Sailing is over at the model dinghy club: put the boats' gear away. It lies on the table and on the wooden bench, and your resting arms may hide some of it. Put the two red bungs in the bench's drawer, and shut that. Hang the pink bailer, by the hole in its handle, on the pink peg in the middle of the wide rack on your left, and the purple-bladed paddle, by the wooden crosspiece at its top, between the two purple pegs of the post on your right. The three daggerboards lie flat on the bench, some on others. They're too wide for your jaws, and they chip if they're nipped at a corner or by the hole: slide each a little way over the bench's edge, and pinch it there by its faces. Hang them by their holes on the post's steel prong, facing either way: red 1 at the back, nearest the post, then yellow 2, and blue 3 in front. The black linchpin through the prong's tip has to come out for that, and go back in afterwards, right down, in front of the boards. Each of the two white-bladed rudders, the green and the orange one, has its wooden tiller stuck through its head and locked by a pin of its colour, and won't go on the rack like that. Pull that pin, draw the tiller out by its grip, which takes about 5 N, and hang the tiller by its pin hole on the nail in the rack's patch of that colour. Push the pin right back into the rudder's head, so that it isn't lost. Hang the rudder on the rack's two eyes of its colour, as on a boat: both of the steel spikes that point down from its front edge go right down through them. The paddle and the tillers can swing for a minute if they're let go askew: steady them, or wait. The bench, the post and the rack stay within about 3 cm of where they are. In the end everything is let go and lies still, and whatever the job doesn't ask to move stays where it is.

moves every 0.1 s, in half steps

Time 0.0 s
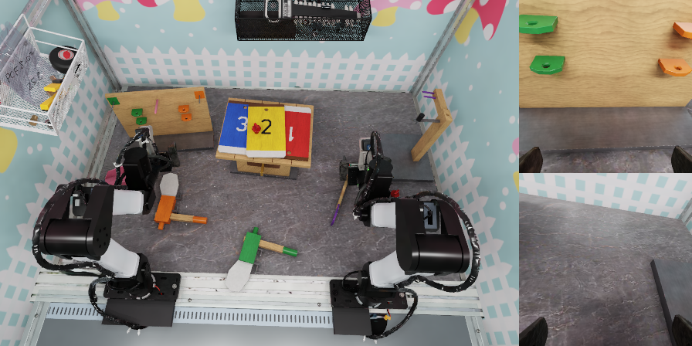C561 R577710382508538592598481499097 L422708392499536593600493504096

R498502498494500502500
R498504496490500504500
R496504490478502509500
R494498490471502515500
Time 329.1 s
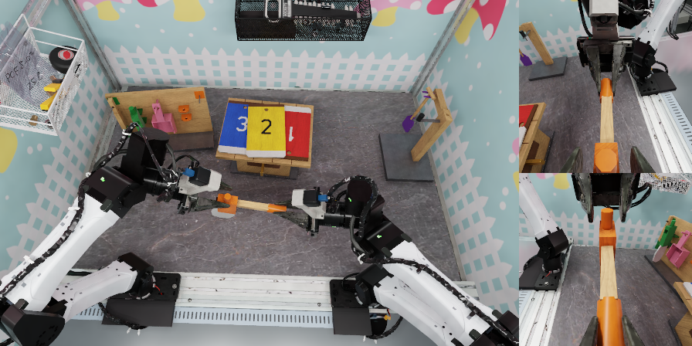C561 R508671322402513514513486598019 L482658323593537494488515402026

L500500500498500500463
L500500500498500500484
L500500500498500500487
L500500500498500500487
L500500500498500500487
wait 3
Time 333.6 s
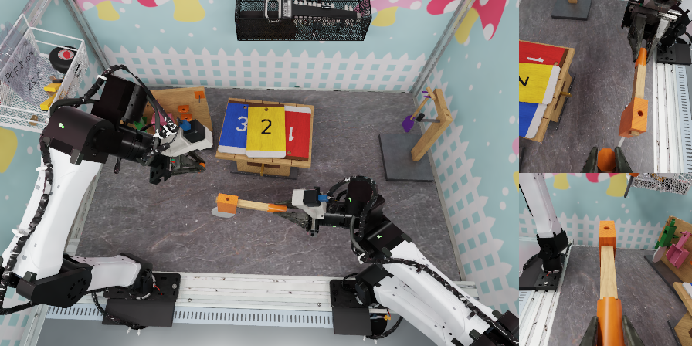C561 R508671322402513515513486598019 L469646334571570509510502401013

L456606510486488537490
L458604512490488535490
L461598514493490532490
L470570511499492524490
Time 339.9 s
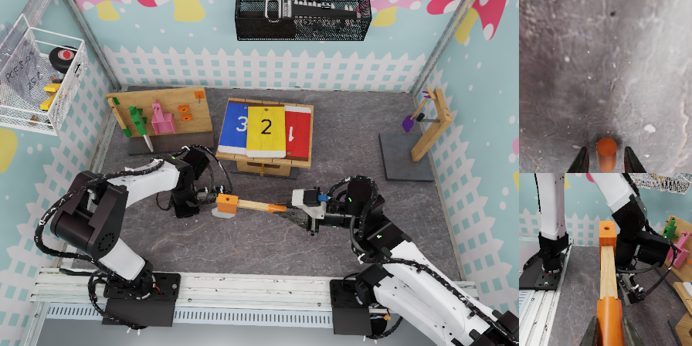C561 R508671322402513515513486598019 L444730344492600500528502404027

hold
hold
hold
L500492500
L500484500
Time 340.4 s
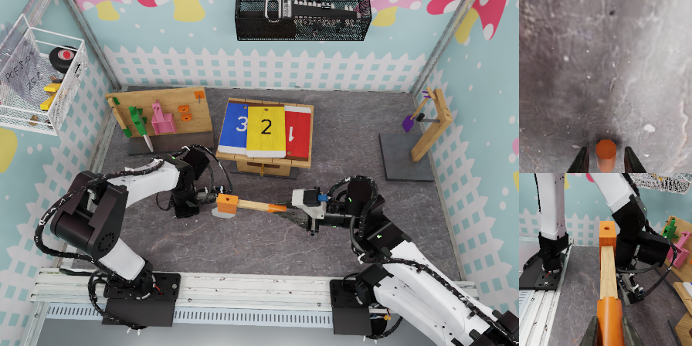C561 R508671322402513515513486598019 L444730343492600499528501404028

L502462502
L504442506
L500416504501502488500
L494400498501502480500
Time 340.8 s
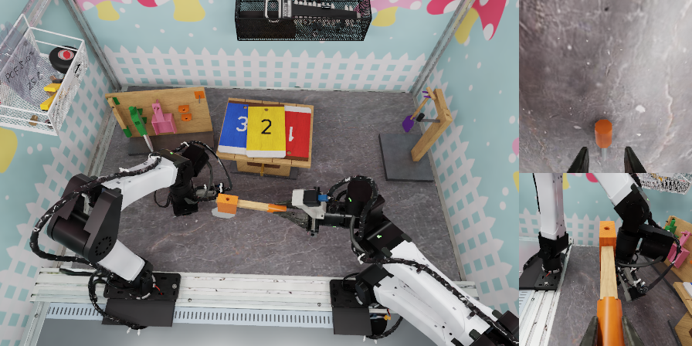C561 R508671322402513515513486598019 L444723343493600498528500404028

L494422492499504482500
L485426483497504476500
L481426473495508468500
L479420473496508464500
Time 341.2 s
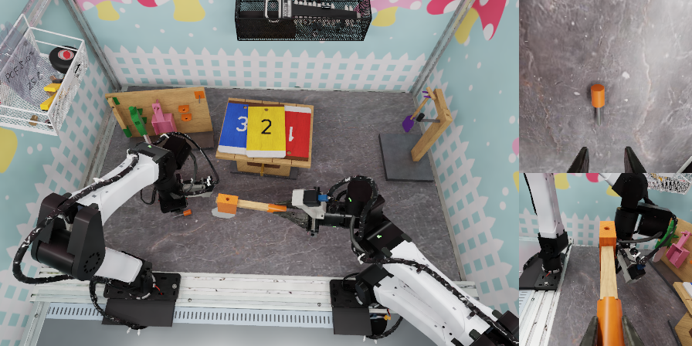C561 R508671322402513515513486598019 L439713341502600496529495404028

L483408475504510458500
L487406471506514456500
L491418472506514458500
L509416472512516455500
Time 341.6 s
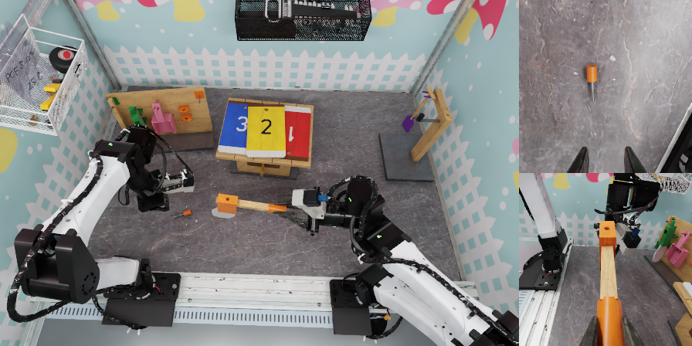C561 R508671322402513515513486598019 L434702337519598498527493404028

L529414471518518449500
L555414473526518445505
L575414479529518441505
L589418482527520439506
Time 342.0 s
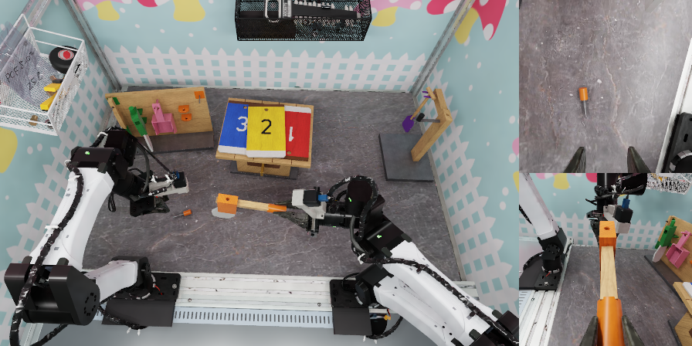C561 R508671322402513515513486598019 L439692333540591505520497402033

L593420486525520439500
L593422486523520439506
L595420486523522437500
L593420486521522437500
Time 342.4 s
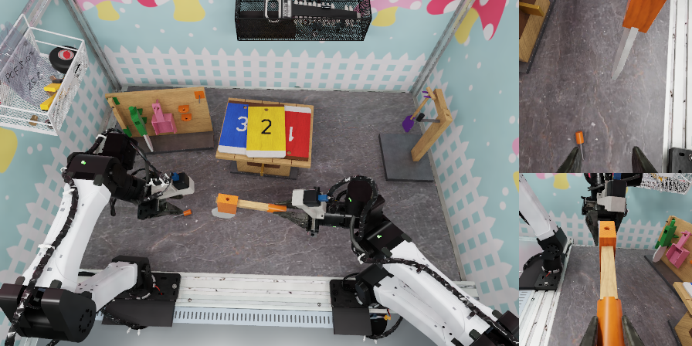C561 R508671322402513515513486598019 L451684330562578507510501401039

L592420488519524437500
L588422488517524439500
L578426490515522443500
L566434493514520449500
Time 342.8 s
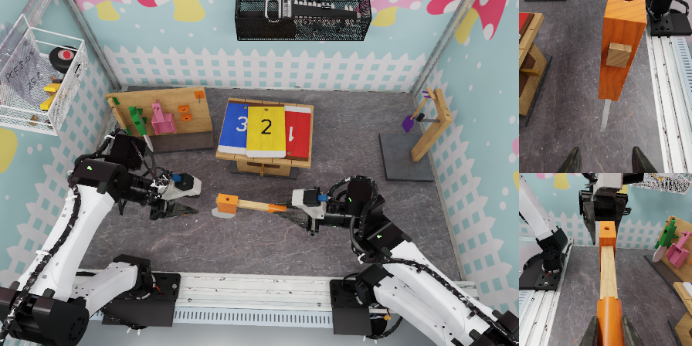C561 R508671322402513515513486598019 L462677327579561502500504400039

L554438496512518455500
L546444496512516461500
L540448496511514467500
L534454496511512471500
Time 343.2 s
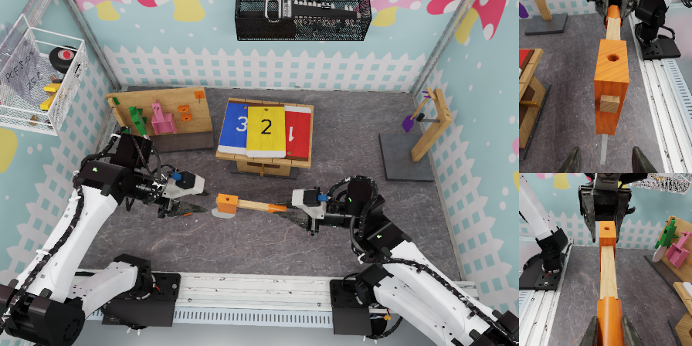C561 R508671322402513515513486598019 L468672327586551498494507400039

L528458497511512473500
L522462497509510476500
L522464495509510478500
L522464495509510478500
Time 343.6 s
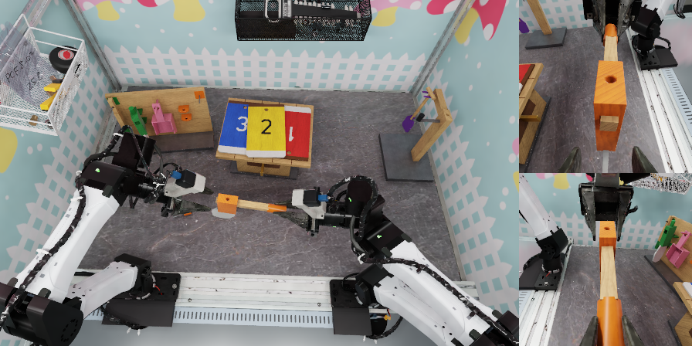C561 R508671322402513515513486598019 L471670326589545496491508401039

L522464493509510478500
L516466495509508482500
L512468495509506484500
L510472498507506486500
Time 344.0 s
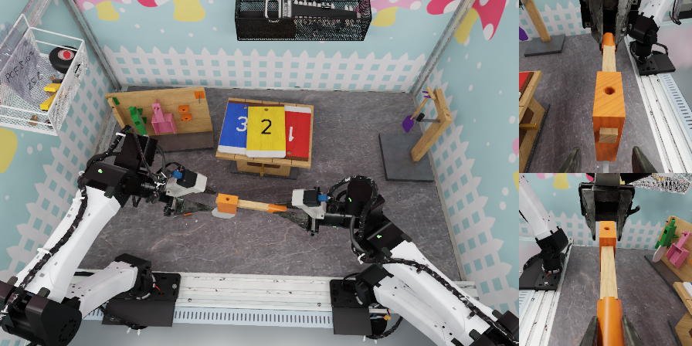C561 R508671322402513515513486598019 L472669326590543494490508401039

L508472498507506486500
L508474496507506488500
L508474496507506488500
L506476498507506488500
L506476498507504488500
L506476498507504488500
L506476498510504490500
L506476498510504490500
L506476498510504490500
L506476498510504490500
L506476498510504490500
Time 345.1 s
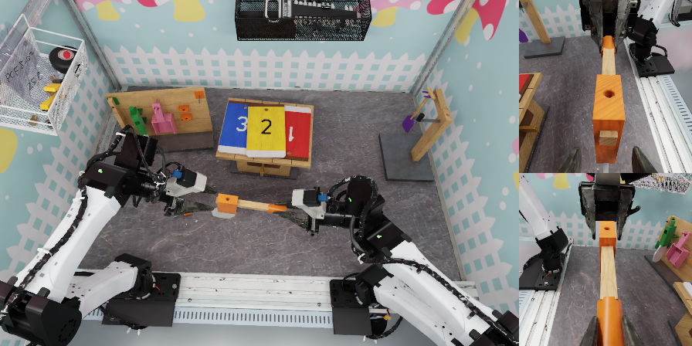C561 R508671322402513515513486598019 L472669326591542494490508401039

L506476498510504490500
L506478496508504490500
L504484498506504492500
L502490498502502494500
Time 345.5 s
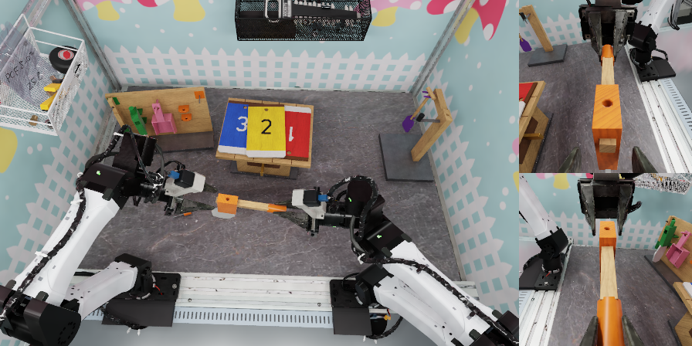C561 R508671322402513515513486598019 L473667326592539494489512401039

L502494500
hold
hold
hold
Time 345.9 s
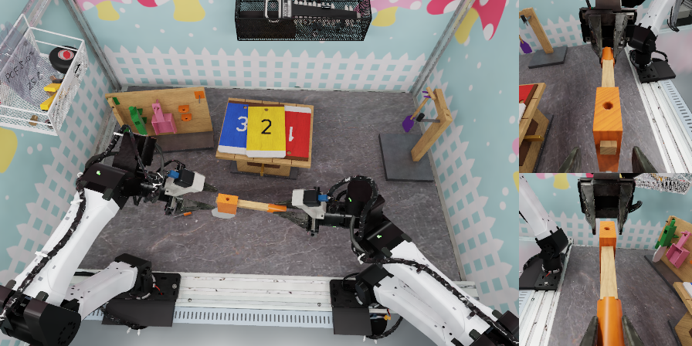C561 R508671322402513515513486598019 L473666326592538494489512401039

hold
L506502500
L512504497
L520508497
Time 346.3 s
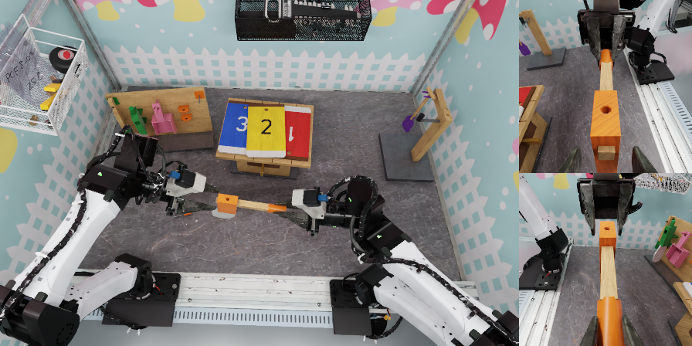C561 R508671322402513515513486598019 L474666325593537493487512401039

L524510499500500500500
L524510505
L515510513
L513510515502494502500
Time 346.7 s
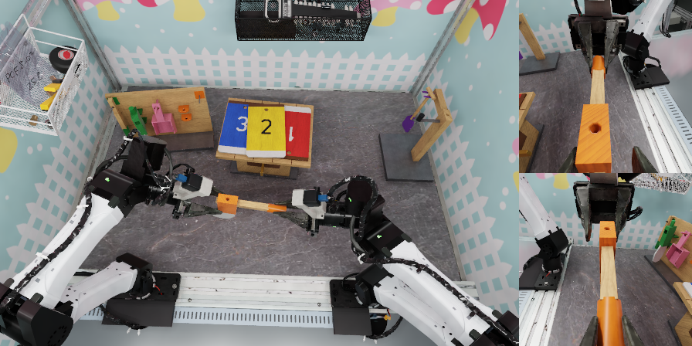C561 R508671322402513515513486598019 L478667323593535490485511402039

L513510515504492502500
L515512511502494504500
L515510511504494504500
L511508514504492504500
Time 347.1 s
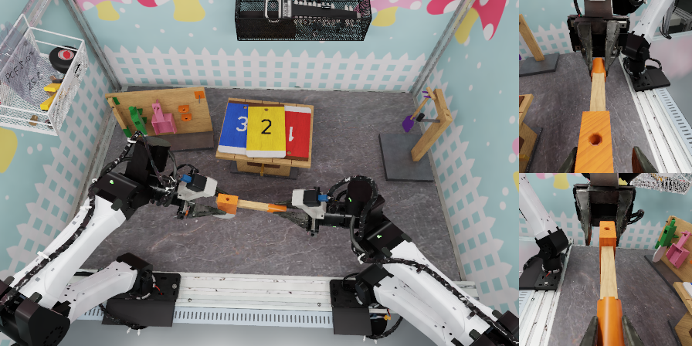C561 R508671322402513515513486598019 L480668323593534489485510402039

L511510514504492504500
L507510514504492504500
L503506514506494504500
L501506516504494504500
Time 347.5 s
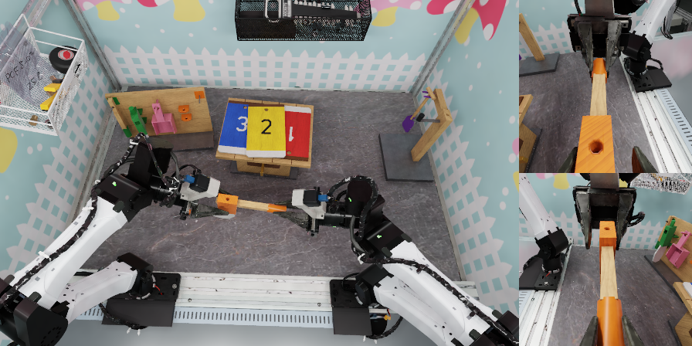C561 R508671322402513515513486598019 L481668323593535489485510402039

L499506514504494504500
L499506514504494504500
L499506514504494504500
L499506514504494504500
L499506514504494504500
L501506512504494504500
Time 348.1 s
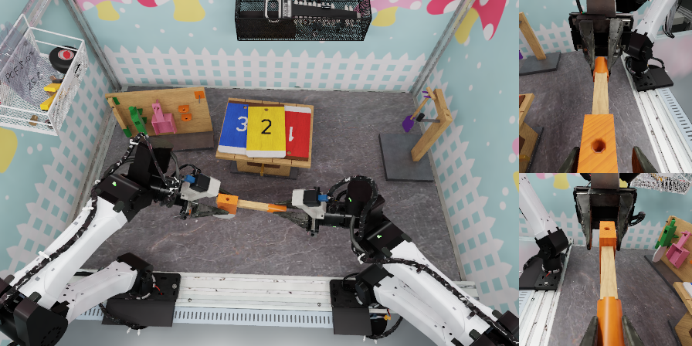C561 R508671322402513515513486598019 L481669324593535491486511402039

L500504508504496504500
L500502506
L500502504
hold
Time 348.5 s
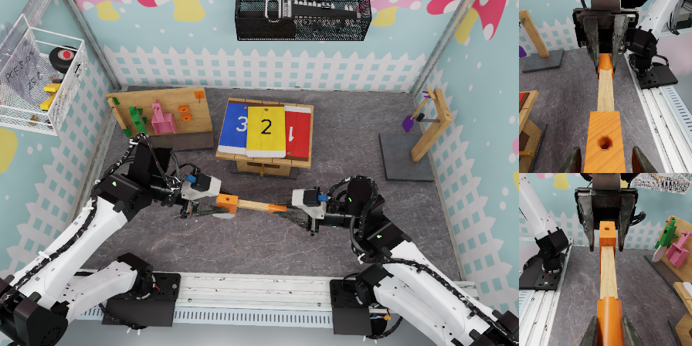C561 R508671322402513515513486598019 L481669325593536493488512401039

hold
hold
L500500500500500500461
L500500500500500500461
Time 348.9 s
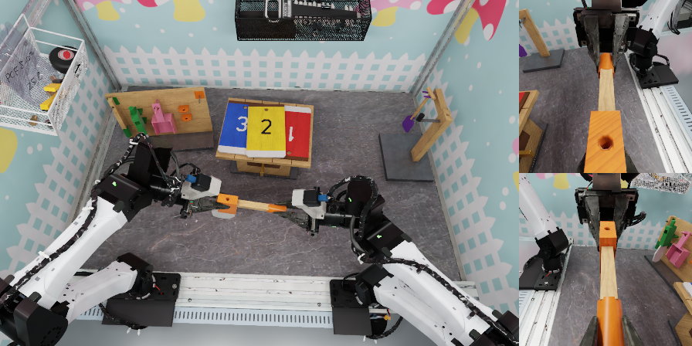C561 R508671322402513514513486598019 L481669325593537493488512401019

L500500500500500500481
L500500500500500500481
L500500500500500500481
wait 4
R504500500 L498498500
R506500500 L496498500
R514502497 L492498500
R522502497 L488498501
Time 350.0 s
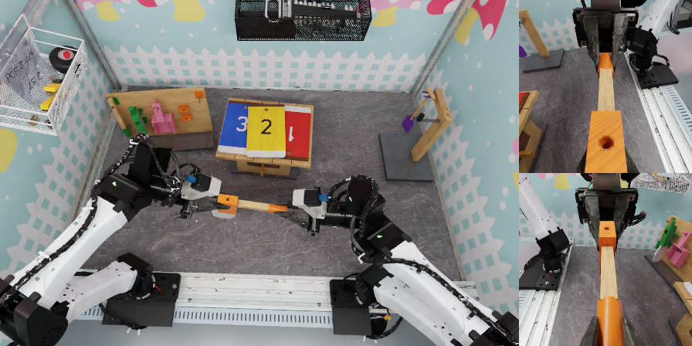C561 R508671322402513514512487598019 L481669325593536493488512402020

R522504497 L486498501
R522504497 L484498499
R522506495 L482498497
R520506495 L482498497
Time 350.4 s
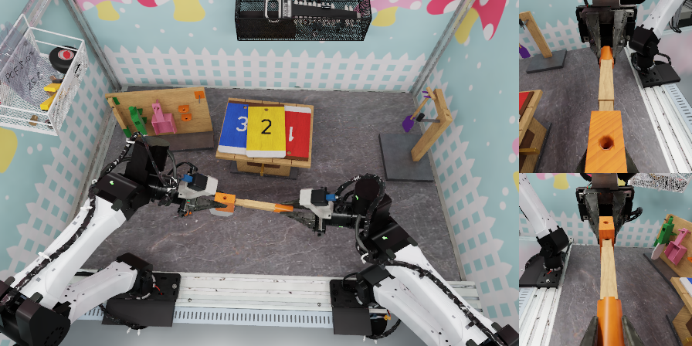C561 R512671322402513515513487598019 L479669326593536494488514402020

R522506493 L482498495
R520508493 L482498493494502500490
R522508493 L482498495494502502490
R520508493 L484498493494502502490
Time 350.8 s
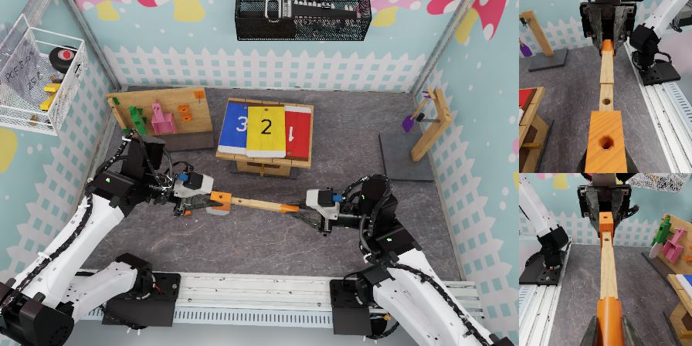C561 R515671322402512516514487598019 L477669326593537494489514402020

R520508493 L486498493494504500490
R518510491 L486498491494502500490
R514514489 L488492493
R510520490492496496490 L492484492500504496490
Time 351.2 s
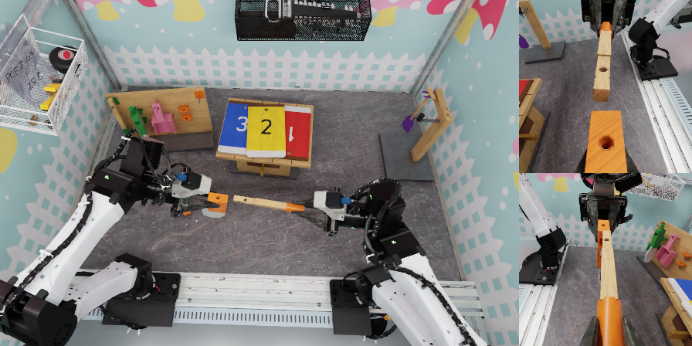C561 R518669322402510516514482597019 L475671326592539494489510401020

R506520492492496496490 L496482492502506494490
R504520492492498496490 L498480492502506494490
R502518494492498496490 L500478494502504492490
R502518494492498496490 L500478494500504492490
